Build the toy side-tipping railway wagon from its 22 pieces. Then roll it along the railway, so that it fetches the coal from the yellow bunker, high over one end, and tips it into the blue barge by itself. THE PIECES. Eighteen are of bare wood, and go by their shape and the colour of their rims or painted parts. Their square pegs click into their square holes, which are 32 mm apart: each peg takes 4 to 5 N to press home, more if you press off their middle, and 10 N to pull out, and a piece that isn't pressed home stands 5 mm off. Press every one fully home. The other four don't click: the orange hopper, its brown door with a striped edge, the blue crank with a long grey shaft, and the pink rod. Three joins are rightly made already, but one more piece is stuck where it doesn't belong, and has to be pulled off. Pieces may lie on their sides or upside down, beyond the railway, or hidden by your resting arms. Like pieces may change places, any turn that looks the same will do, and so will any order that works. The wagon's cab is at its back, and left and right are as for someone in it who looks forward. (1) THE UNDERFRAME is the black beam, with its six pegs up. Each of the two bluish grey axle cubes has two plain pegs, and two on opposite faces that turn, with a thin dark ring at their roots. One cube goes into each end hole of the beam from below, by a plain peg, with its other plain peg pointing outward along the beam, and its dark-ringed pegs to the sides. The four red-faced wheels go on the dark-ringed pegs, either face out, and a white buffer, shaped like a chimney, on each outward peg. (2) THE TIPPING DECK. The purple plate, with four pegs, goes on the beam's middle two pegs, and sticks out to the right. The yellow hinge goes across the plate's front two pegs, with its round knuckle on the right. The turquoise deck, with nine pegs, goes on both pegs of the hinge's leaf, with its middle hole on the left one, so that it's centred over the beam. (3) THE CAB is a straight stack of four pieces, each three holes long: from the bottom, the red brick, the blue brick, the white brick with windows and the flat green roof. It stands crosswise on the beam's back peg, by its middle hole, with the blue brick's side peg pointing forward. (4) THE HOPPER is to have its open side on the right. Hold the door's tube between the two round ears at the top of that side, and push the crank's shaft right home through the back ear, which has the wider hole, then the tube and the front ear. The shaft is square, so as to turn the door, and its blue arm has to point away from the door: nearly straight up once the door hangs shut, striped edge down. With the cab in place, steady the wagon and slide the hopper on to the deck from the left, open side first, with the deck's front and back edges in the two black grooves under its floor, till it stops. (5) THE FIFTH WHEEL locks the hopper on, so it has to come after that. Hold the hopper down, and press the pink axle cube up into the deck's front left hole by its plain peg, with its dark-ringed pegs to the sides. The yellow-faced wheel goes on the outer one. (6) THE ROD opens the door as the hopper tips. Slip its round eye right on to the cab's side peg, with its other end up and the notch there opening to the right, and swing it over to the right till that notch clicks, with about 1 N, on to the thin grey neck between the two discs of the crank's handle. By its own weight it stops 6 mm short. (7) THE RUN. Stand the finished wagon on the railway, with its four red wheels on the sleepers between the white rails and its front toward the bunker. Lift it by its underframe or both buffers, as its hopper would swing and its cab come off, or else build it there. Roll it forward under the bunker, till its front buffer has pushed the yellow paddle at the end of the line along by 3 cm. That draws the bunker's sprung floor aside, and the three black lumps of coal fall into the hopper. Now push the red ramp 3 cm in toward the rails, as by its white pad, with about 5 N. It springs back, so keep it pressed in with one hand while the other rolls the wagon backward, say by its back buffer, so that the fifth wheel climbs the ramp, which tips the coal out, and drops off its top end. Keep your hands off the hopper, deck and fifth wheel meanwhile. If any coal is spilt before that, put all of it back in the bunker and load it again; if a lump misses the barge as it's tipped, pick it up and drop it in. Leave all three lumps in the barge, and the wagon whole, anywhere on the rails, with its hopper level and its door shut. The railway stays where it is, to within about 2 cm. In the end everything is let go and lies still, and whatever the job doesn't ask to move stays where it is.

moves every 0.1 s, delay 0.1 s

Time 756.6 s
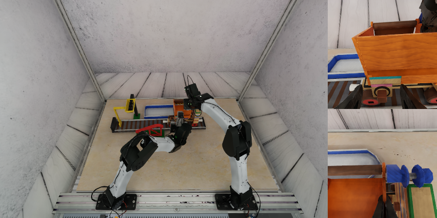C548 R541676412496578563600501504004 L520686394497522597600506502055

R496503490 L493491491502497498500
R496501488501499501498 L494520490495498507500
R496500486500498501498 L497562490486500518500
R497501486 L500588491480501525500
R497501487497498500498 L502592492479503527500
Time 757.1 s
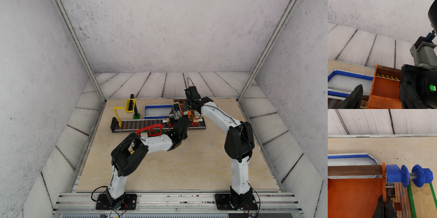C548 R541677413497573568600500503004 L519658393495502600597478506055

R497501487496498500498 L502592492479503528500
R497501487496498500498 L502592493479503528500
R497501488496498500498 L502592493479503528500
R497501488496498500498 L502592493479503528500
R497501487496498500498 L503592493479503528500
R497501488496498500498 L503592493479504528500
R497501488496498500498 L503592493479504528500
R497501488496498500498 L503592493479504528500
R497501487496498500498 L503592493479504528500
R497501487496498500498 L503593493479504528500
R497501488496498500498 L503593493478504528500
R500500500500500500498 L500500500500500500500
hold
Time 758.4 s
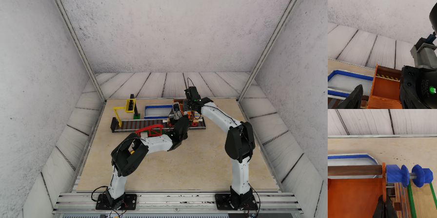C548 R541677412497573568600500503004 L518657393494501600597476506055

L501507500498500502500
L505539501491501512500
L513575506483502522500
L517592509479503528500
L518593510479503529500
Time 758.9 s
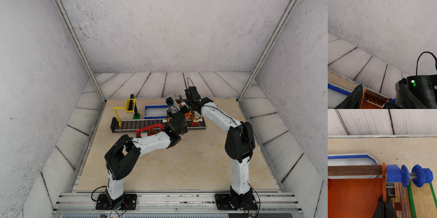C548 R541677413497573569600500503004 L514634390489486598588452503055

L518593510479503529500
L519593509479503529500
R500500500 L519594509479503529500
L519594509479503529500
L519594510478503530500
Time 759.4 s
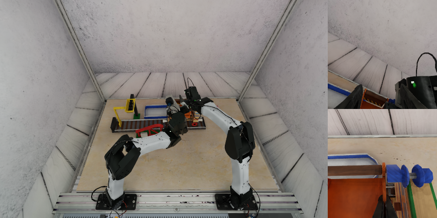C548 R541677413497573569600500503004 L514634390489485598587451503055

L519595510478504530500
L519595510478504530500
L520595510478504530500
L520595510478504530500
L520595510478504530500
L520595510478504530500
L520595509478504530500
L519593510478504530500
L517585509480503528500
L514572507483502524500
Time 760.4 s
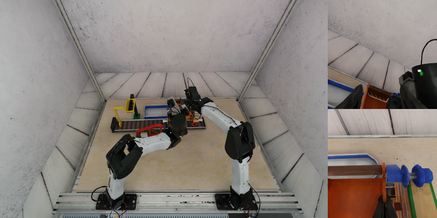C548 R541677413497573569600500503004 L515640391490489599590457504055

L512567506484502522500
L511566507484502522500
L511566507484502522500
L512566506484502522500
L512567506484502522500
L512566506484502522500
L511566507484502522500
L511567507484502522500
L511566506484502522500
L512567506484502522500
L511567506484502522500
L511567506484502522500
L511566506484502522500
L511566506484502522500
L511566506484502522500
L509548505488501516500
L504517502496500506500
L500500500500500500500
L501504501
L503512502496500505500
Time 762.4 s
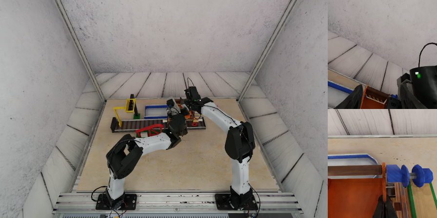C548 R541677413497573569600500503004 L515637390490485598588452501055

L507525505493500510500
L509535507490500513500
L510538508489500514500
L511539508488500515500
L511540508488500515500
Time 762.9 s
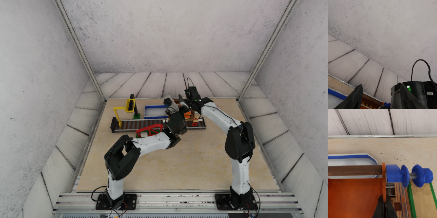C548 R541677413497573568600500503004 L513631389489481598584446499055

L511540508488500515500
L511539508488500515500
L511539508488500515500
L511539508488500515500
L511539508488500515500
L511539508488500516500
L511538508489500515500
L510536508490500514500
L509535507490500514500
L509535508490500514500
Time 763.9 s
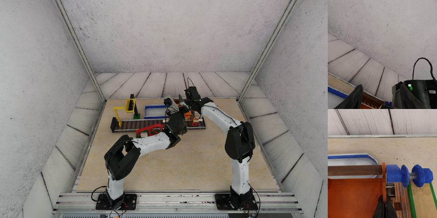C548 R541677412497573568600500503004 L513632389489482598585447500055

L510535507490500514500
L510535507490500514500
L510535507490501514500
L509535508490500514500
L510535507490500514500
L510535507490501514500
L510535507490501513500
L510535507490500514500
L510535507490501513500
R500500499 L511535501490500513521
R500500497502500500498 L511536496490500513521
R500500495503500500498 L507538490489501516512
R501500493505500500498 L504540486487502520500
R501500492505500500498 L490542495483503528500
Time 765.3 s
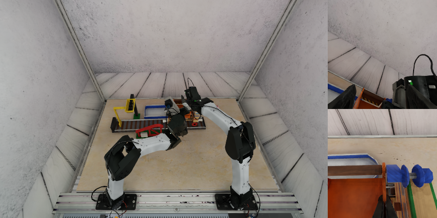C548 R541677412497572569600500504004 L514635388490484598586449500076

R501500492506501500498 L478540506479503533500
R500500492505501500498 L464549515472506539500
R501500492505501500498 L452564522465508543500
R501500492505501500498 L445582514458510543500
R501501493505501500498 L445594502452512540500
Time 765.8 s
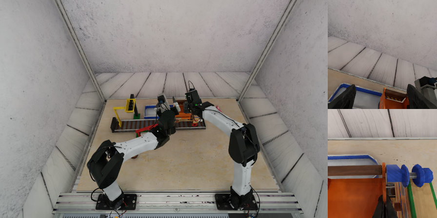C548 R541677410497568573600500504004 L499637390494498600596471505076

R501500494503501500498 L446603484448513535500
R500500496 L444605471446513530500
R501500497 L443603455445511524500
R501500497 L443599443444509520500
R501500497 L446593429444508515500
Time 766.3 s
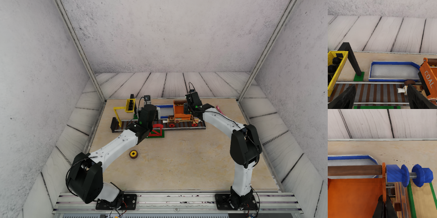C548 R541677409497566575600500504004 L476656388498539592600500502076

R500500497 L447589419445507511500
R500500497 L451584410445505507500
R501500497 L455579405445503504500
R500500497 L466581411444502502500
R500500497 L473586416442501500500
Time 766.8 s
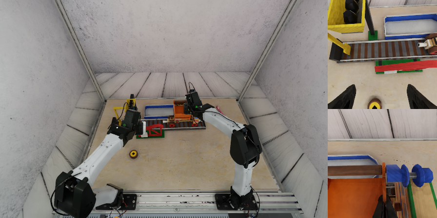C548 R541677409497566575600500504004 L457673367499576565600503499076

R501500497 L481592429442500500500
R501500497 L486595437443499500500
R501500497 L491580445451499500500
R500500497 L493561450460499500500
R500500497 L494537457472500500500
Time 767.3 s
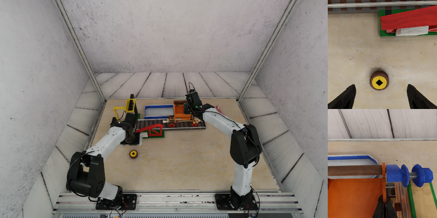C548 R541677409497566575600500504004 L452700355500598521600500501076

R501500497 L494523461478501501500
R501500497 L494517463481501502500
R500500497 L493517463481501502500
R500500497 L492517463481501503500
R501500497 L492517463481501503500
R500500497 L492517463481501503500
R501500497 L492517463481501503500
R501500497 L492517463481501503500
R500500497 L492517463481501503500
R500500497 L491517463481501503500
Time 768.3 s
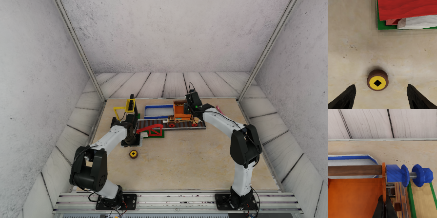C548 R541677409497566575600500504004 L452703353502599514600498501076

R501500497 L492515466483500503500
R501500497 L493513468484500503500
R501500497 L494512469485500503500
R500500497 L494512469485500503500
R501500497 L494512469485500503500
R501500497 L494512469485500502500
R501500497 L494512469485500502500
R500500497 L495511472486500502500
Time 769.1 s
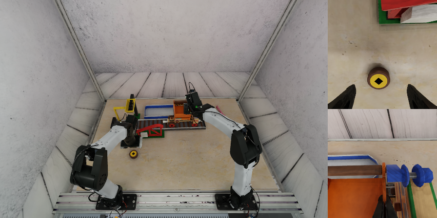C548 R541677409497566575600500504004 L452705351501599510600499501076

R501500497 L495509476488500502500
R501500497 L495508477488500502500
R501500497 L495507477489500502500
R501500497 L495507477489500502500
R501500497 L495507477489500502500
R500500497 L495507477489500502500
R501497499 L494516475488500502500
R500494501502500500498 L495523476488500502500
R500493502 L495524480490500502500
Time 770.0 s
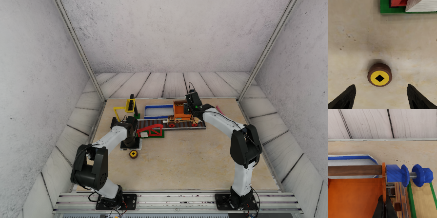C548 R541677409497566575600500504004 L451707348500600505600500502076

R500493501 L497520486493500501500
R500493501 L498515492496500501500
R500493501 L498513494497500500500
R500492501 L498512494497500501500
R500493501 L498510494497500500500
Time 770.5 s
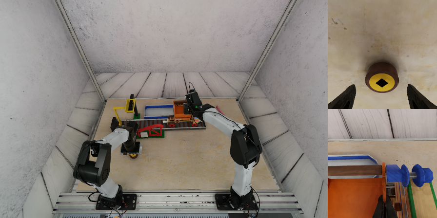C548 R541677409497566575600500504004 L450714344499600499600501502076

R500493501 L498509494497500501500
R500493501 L498510493496500501500
R500493501 L498511492496500501500
R500493501 L498508492496499501500
R500493501 L498505493496499500500
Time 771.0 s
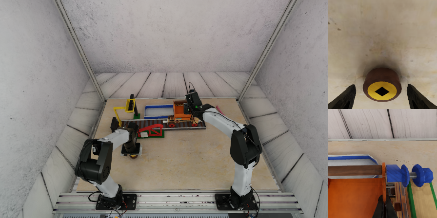C548 R541677409497566575600500504004 L450718344499600498600501502076

R500493501 L499502494497500500500
R500493501 L499502494497500500500
R500493501 L499502493497500501500
R500493501 L498502493496500501500
R500493501 L498502492496500501500
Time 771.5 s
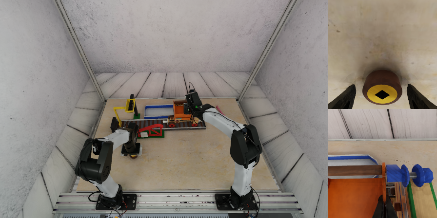C548 R541677409497566575600500504004 L450718344499600499600501502076

R500494501 L499502492496500500500
R500494501 L499501492496500500500
R500494501 L499501492496500500500
R500494501 L498501492496500501500
R500494501 L498501492496500501500
R500494501 L498501492496500501500
R500495501 L498501492496500501500
R500495501 L498501492496500501500
R500495501 L499501493496500501500
R500495501 L499501493496500500500
R500495501 L499501493497500500500
R500495501 L499500493497500500500
R500495501 L498500493497500501500
R500495501 L498500493497500501500
R500495501 L498500493497500501500
R500495501 L499500493497500500500
R500495501 L499500493497500500500
R500496501 L499500494
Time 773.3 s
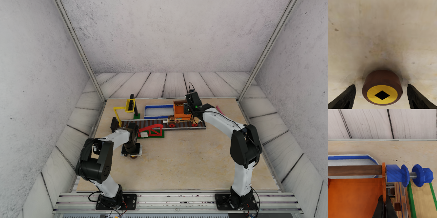C548 R541677409497566575600499504004 L450719344499600498600501502076

R500496501 L499500494
R500496501 L499500495
R500499500 L500500497499500500500
R500502499499500500498 L501499500500500500500
R500504498 L502498502502500500500
R500505497498500499498 L503498503
R500505498 L503498503
R500505498 L502498502
R500505498 L501498501
R500506498 L501498501
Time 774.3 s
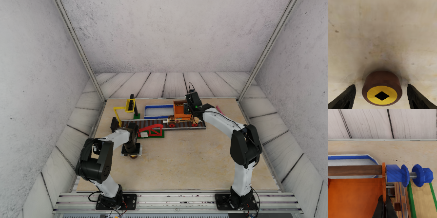C548 R541677409497566575600499504004 L450719344499600498600501502076

R500505498 L502498501
R500505498 L502498500
R500505498 L502498500
R500505498 L502498500
R500505498 L502498500
R500505498 L502498500
R500505498 L501498500
R500505498 L501498500
R500505498 L501498500
R500505498 L502498501
R500505498 L502498501
R500505498 L501498501
R500505498 L501498501
R500505498 L501498501
R500505498 L501498501
R500505498 L501498501
R500505498 L501498501
R500505498 L501498501
R500504498 L501498501
R500504498 L501498501
R500504498 L501498500
R500504499
R500504499
R500503500 L501500500500500500460
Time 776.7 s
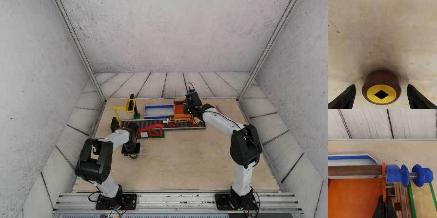C548 R541677409498566575600499504004 L450718344499600499600501503076

R500501501500500500498 L501500500500500500460
L500500500500500500460
L500500500500500500460
L500500500500500500460
L500500500500500500460
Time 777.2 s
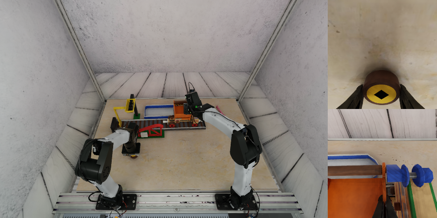C548 R541677409498566575600499504004 L451718344499600499600501503051

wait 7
R500503500 L500497501
R500504499499500500498 L500493501
R500504499 L500485501
R500504499 L500476502
R500504499 L501464505506504500490
R500504499 L502457506510506501490
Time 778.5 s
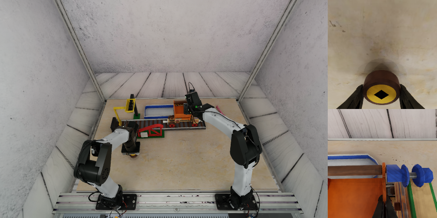C548 R541677409498566575600499504004 L451714345500600501600500503051

R500504499 L503446506519511503490
R500504499 L503438509526515506490
R500504499 L505436516533518509490
R500503499 L506438522536519511490
R500504499 L514451539536519515490
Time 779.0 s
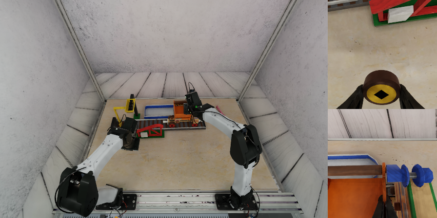C548 R541677409498566575600499504004 L454691347501595532599503488051

R500503499 L522461554536519517490
R500503499 L535471569536518519490
R500503499 L544474577538516519490
R500504499 L555472576540514518490
R500503499 L562466572543512516490
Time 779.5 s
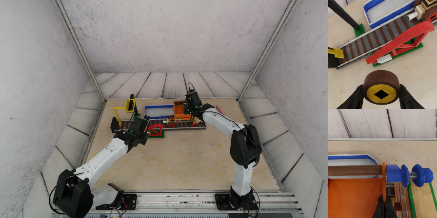C548 R541677409498566575600499504004 L468680364500575566590529467051

R500503499 L567460560545508513490
R500503499 L569456550546505511490
R500503499 L569455533545501507490
R500503499 L566456520544498504490
R500503499 L558466506539495500490
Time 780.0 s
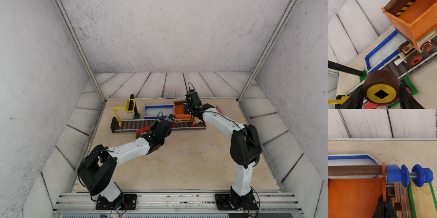C548 R541677409498566575600499504004 L498676380505540591575559470051

R500503499 L550478496534492498490
R500503499 L538502489527491498490
R500503499 L529522484521490499490
R500503500 L516535485516490499490
R500503500 L507541487512491499490
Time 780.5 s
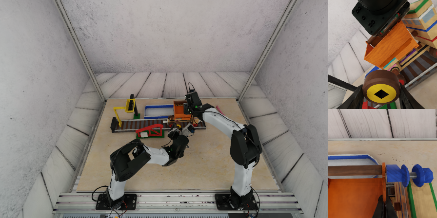C548 R541677409498566575600499504004 L520682375504512599570571489051

R500503499 L498529498510492498490
R500503499 L493519507508493497490
R500503500 L493503513507495495490
R500503499 L495495515506496495490
R500503500 L495492514505497495490
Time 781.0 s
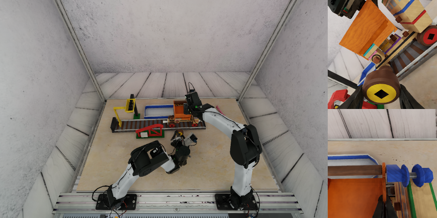C548 R541677409498566575600500504004 L522695373500505600567574497051

R500503499 L495495511504497496490
R500503499 L497500507503498498490
R500503499 L498501505502499498490
R500503499 L498502505
R500503500 L498502505
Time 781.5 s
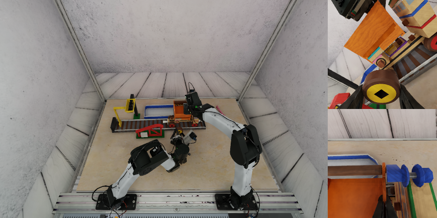C548 R541677409498566575600500504004 L521693375498503600569572499051

R501503500 L498502505
R500503500 L498502505
R500503500 L497502505
R500503499 L497502505
R501503500 L498502505
R501503500 L498501504
R500503499 L498501504
R500503499 L498501504
R500503499 L498501504
R501502499 L498501504
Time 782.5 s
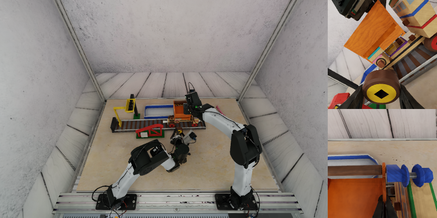C548 R541677409498566575600500504004 L521693376498502600570572500051

R501503500 L498501504
R501503500 L499500502
R500503499
R501503499
R501503499
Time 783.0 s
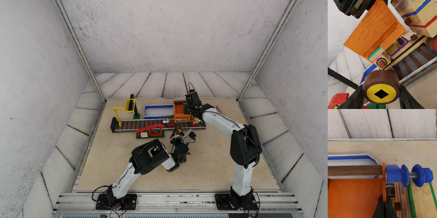C548 R541677409498566575600500504004 L521693377497502600570571501051

R500503499
R500502499
R501502499
R501502499
R501499500500500499498 L500501505
R501496501501501500498 L499501510
R501496501 L498501514
R501496501 L497502515
R501496501 L498502514
R501496501 L499503513
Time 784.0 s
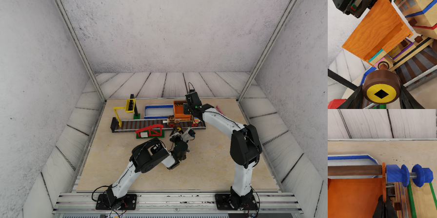C548 R541677409497566575600500504004 L520693381496501600571570503051

R501496501 L501503509
R501496501 L501504508
R501496501 L501505507499501502490
R501496501 L500505507
R501496501 L499505507
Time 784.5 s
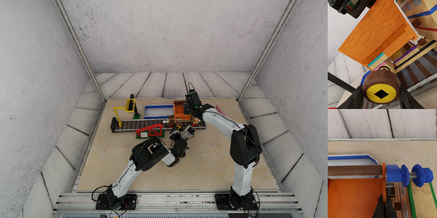C548 R541677409497566575600500504004 L520692384496500600572569503051

R501496501 L499504508
R501496501 L500503507
R501496501 L500504507
R501496501 L500504504
R501496501 L500505503
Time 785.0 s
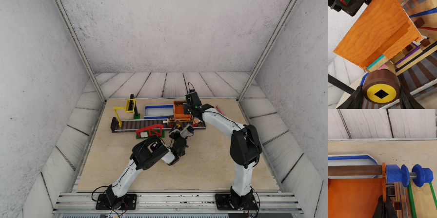C548 R541677409498566575600500503004 L520692387496500600572569503051

R501496501 L500505501
R501497501 L500504501
R501497502 L500504501
R501497502 L500504501
R501497501 L500504501
R501497501 L500504501
R500497502 L500504501
R501497502 L500502501
